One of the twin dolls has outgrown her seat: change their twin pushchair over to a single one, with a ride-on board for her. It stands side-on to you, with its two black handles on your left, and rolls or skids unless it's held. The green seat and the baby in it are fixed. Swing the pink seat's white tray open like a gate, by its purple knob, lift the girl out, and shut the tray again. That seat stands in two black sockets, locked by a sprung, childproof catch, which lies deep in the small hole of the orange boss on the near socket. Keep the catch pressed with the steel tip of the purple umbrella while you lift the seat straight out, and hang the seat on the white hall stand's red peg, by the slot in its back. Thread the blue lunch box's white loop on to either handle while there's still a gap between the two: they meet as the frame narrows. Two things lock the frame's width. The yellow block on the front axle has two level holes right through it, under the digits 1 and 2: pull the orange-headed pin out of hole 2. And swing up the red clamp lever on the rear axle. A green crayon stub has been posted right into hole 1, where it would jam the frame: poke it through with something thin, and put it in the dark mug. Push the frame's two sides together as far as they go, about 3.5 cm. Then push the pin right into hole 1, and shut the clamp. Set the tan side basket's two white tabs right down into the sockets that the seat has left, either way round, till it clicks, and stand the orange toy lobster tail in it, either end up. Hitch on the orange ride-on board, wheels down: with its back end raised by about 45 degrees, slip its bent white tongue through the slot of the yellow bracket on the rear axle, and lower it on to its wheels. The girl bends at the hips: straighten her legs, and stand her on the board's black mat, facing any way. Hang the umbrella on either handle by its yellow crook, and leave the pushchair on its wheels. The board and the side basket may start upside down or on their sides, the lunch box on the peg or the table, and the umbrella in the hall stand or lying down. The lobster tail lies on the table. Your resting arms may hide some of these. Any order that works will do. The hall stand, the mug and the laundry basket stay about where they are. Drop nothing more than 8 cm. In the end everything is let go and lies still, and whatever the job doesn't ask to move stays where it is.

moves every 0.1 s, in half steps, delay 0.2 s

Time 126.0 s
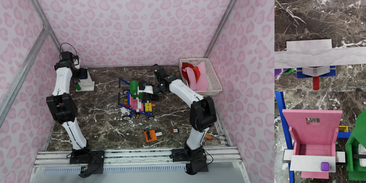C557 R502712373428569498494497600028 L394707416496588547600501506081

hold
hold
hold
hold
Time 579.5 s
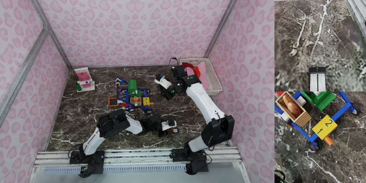C557 R529699373454585526563510577001 L555742336590544506506502400035

L435444537524484488490
L417454544527480489490
L421440551532480482490
L427420553537480476490
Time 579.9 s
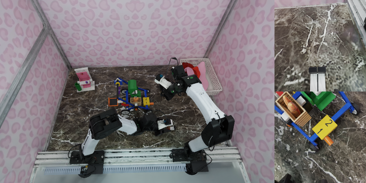C557 R529699373454585526563510577001 L547737337589543513510508401035

L431412551538480474490
L426412549540480473490
L425414547540480473490
L425418547540480476490
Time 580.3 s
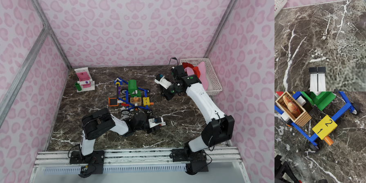C557 R529699373454585526563510577001 L534733344589538526520519404035

L424418546540480476490
L422416547540480476490
L439424536534484478490
L447428530532486479490
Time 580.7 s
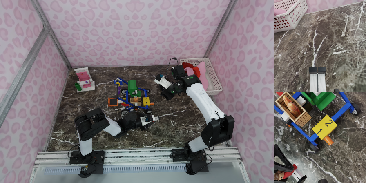C557 R529699373454585526563510577001 L521727350588527540531532411035

L450430525531488481490
R484514480494508502500 L457438520527490483490
R466526458489516506500 L465442518523492484490
R455540441483522508500 L478446510519496485490
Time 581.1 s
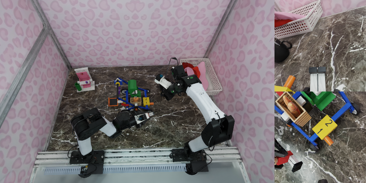C557 R529699373454585527563510577001 L514723354586520547537539416035

R454538437483526508500 L482452507516496487490
R461528452486528508500 L485458504512498490490
R470524465491528508500 L486462501511498491490
R478518476494524505500 L488464502510498490490
